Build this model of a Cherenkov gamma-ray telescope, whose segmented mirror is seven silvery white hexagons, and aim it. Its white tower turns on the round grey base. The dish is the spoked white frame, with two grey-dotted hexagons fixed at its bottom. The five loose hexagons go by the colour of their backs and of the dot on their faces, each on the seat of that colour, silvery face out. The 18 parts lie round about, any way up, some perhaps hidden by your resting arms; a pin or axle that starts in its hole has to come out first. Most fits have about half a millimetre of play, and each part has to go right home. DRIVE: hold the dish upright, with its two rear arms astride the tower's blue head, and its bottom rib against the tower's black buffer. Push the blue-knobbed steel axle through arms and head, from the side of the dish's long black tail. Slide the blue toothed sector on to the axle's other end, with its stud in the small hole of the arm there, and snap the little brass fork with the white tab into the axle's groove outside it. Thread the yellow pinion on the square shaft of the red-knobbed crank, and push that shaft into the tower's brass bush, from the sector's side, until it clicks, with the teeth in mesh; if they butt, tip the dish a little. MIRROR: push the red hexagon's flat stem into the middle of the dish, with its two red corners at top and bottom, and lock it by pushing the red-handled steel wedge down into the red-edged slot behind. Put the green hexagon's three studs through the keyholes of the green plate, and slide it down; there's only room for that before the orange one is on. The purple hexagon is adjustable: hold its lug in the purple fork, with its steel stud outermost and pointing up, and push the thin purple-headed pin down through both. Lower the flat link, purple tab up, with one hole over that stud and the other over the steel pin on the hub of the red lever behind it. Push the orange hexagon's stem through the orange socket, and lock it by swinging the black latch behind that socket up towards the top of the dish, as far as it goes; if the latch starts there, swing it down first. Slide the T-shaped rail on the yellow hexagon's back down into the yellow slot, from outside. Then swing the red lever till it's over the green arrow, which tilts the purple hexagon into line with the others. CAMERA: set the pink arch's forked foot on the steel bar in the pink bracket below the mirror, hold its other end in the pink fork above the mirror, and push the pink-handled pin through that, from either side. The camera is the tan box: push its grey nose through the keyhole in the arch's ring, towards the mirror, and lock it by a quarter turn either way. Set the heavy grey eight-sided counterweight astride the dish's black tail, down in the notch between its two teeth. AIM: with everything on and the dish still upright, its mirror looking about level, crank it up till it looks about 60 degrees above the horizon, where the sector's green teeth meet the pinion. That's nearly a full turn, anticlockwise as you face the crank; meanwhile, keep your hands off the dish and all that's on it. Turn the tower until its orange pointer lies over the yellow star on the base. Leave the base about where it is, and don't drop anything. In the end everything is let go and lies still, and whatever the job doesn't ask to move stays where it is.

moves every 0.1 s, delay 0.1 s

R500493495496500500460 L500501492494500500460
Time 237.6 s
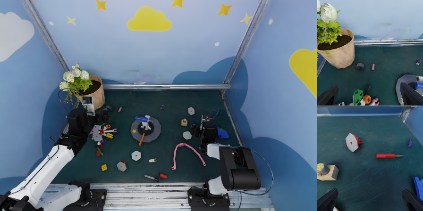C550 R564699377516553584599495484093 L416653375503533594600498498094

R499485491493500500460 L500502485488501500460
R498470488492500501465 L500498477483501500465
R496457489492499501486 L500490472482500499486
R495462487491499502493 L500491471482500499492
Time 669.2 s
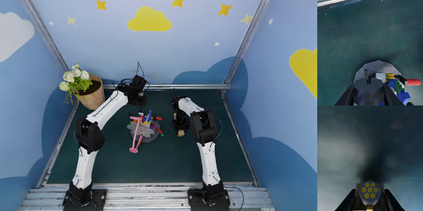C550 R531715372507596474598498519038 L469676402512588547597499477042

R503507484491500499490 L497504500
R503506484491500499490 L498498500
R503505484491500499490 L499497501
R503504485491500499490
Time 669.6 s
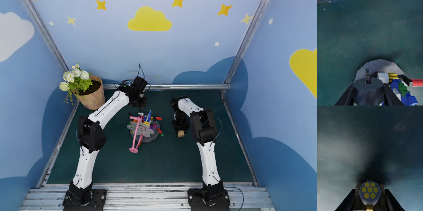C550 R531716372507596473598498519038 L468679402509589545597501477042

R503504484491500499490
R503504484491500499490
R503503485491500499490
R503502487492500499490
R502501490494501500490
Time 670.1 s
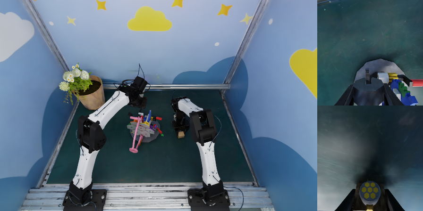C550 R531716370507595470598499519038 L468679402509589545597501477042

R502501494497501500490
R501500498
hold
hold
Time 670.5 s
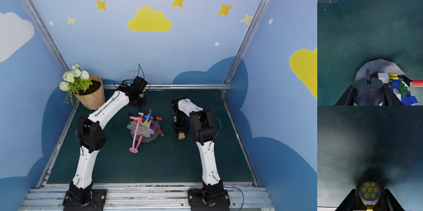C550 R532717368507594466598500519038 L468679402509589545597501477042

hold
hold
R500500501500500500523
R500500501500500500523
R500500501500500500522
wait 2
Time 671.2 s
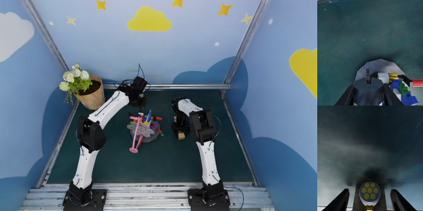C550 R532717368507594465598500519060 L468679402509589545597501477042

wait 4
R500495501
R500490502500500500500
R499484506
R498480509502500500500
R497484510508500501500
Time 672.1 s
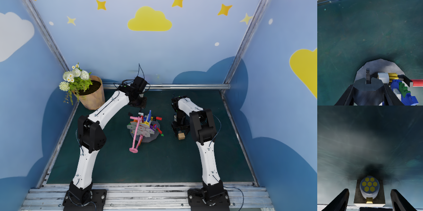C550 R532714369507594466598500518060 L468679402509589545597501477042

R498489509515500503500
R498485510526500505500
R496475517538500507500
R494467522550500510500
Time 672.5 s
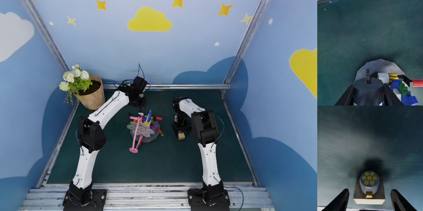C550 R532712366504597476598500519060 L468679402509589545597501477042

R492467526556501511500
R493473523558502511500
R491477524559502512500
R492479522558502512500
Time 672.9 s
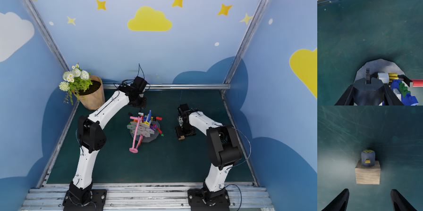C550 R534708361496598519598500519060 L468679402509589545597501477042

R493477521558502512500
R493475522555502512500
R492474520551502512500
R492474520544502511500
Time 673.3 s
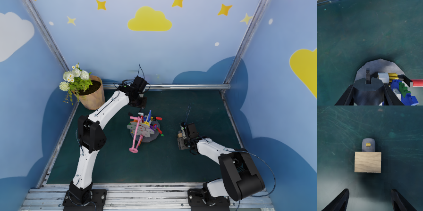C550 R535712355490583555598499519060 L468679402509589545597501477042

R493474518538502510500
R493472520532502509500
R493471519528502508500
R493475522521501506500
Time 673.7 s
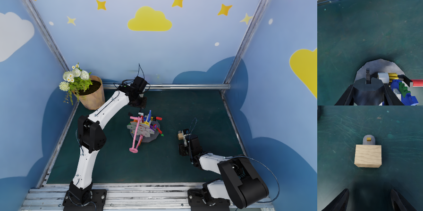C550 R535714354487571569598499519060 L468679402509589545597501477042

R494484522515501505500
R495485519512501504500
R494482517511501504500
R494476516513501504500
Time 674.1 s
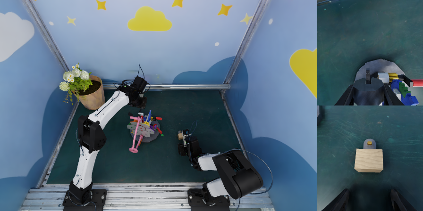C550 R535716356487568572598499519060 L468679402509589545597501477042

R495477515512501504500
R495478514511501504500
R496479513511501504500
R496481512510501503500
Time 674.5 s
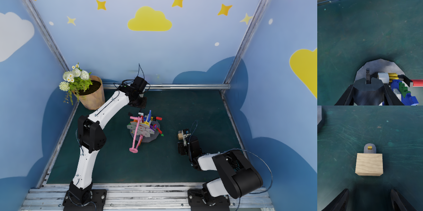C550 R534714358486565575598499519060 L468679402509589545597501477042

R497484510508501503500
R498488506506501502500
R499493503503500501500
R499497501
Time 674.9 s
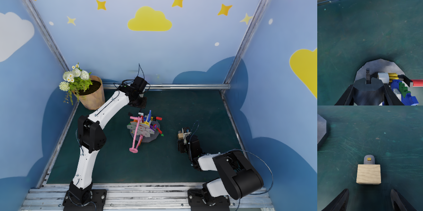C550 R534710360486560579598500518060 L468679402509589545597501477042

hold
R500502498
R500502498
R500502499
R500503498
R500503499
R500503498
R500503498
R500502499
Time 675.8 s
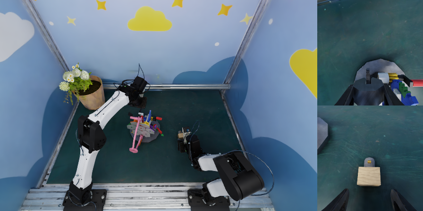C550 R534710360485559579598500518060 L468679402509589545597501477042

hold
hold
hold
hold
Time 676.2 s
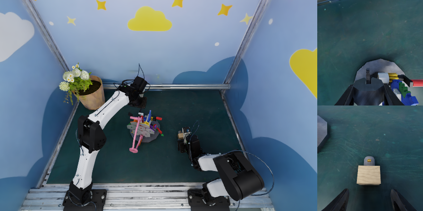C550 R534710360486560579598500518060 L468679402509589545597501477042

R498503507501500501500
R496505512
R495505517
R494497517504500502500
R494493518506500502500
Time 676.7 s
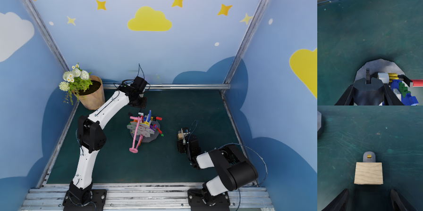C550 R533714361486563577598499518060 L468679402509589545597501477042

R495495515505500502500
R496499514504500501500
R497498513503500501500
R498498512503500501500
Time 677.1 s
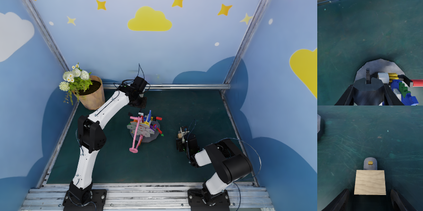C550 R532716364486562577598499518060 L468679402509589545597501477042

R498498512503500501500
R498499511
R499498510
R499496509503500501500
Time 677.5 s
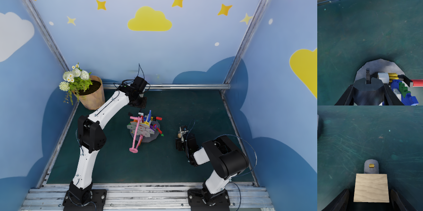C550 R532717365486562577598500518060 L468679402509589545597501478042

R500495507
R500496507
R500496506
R500496506
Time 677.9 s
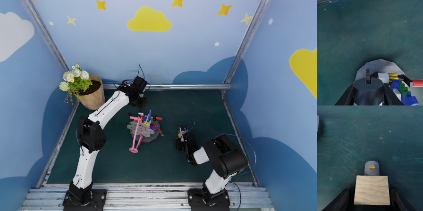C550 R532716366486562577598500518060 L468679402509589545597501477042

R500496505
R500497504
R500499502
hold
